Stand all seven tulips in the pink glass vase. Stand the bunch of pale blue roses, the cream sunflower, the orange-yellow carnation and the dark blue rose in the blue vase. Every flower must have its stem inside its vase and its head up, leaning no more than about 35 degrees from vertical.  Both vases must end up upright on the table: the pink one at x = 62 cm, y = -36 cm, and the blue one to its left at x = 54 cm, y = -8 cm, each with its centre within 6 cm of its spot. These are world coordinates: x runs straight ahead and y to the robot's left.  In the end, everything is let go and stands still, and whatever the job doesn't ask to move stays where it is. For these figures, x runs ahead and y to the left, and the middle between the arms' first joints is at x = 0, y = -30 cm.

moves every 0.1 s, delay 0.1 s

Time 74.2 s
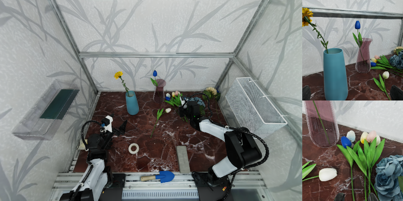C550 R561683391483549586595486526025 L457659352544489589590501456095

R539505494495509495500
R546507494494510494500
R537505494495509495500
R536505494494508495500
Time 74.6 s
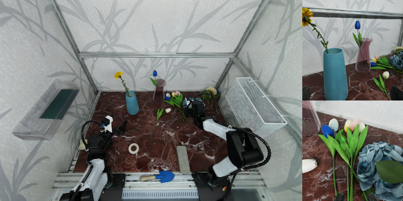C550 R573686391493555583597484519025 L457659352544489589590501456095

R538506494494509495500
R544508495493510494500
R537505496495509495500
R536506498493509495500
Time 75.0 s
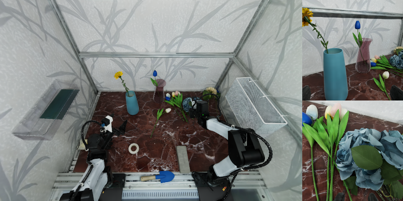C550 R585690390503560580597481511025 L457659352544489589590501456095

R537508499492510494500
R544510501491511493500
R536507501493509494500
R536506501492509494500
